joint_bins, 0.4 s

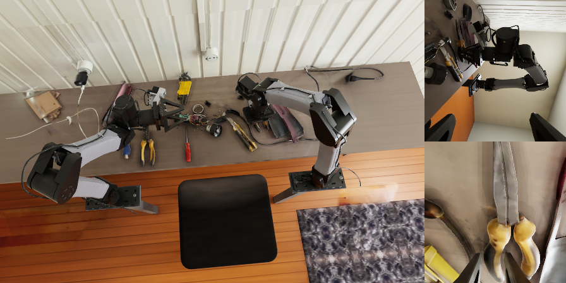R joints 39 109 74 -55 1 28, 262 -187 23, -1 -2 -100, 18 -98 2, 28. L joints -31 83 33 40 54 -83, 243 104 190, 9 -99 -12, 4 -12 99, 86. Camera -148 14 1011, 32 -2 -95, -8 -100 -1

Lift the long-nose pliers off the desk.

128 128 128 128 128 128 76 128 128 129 128 128 128 239
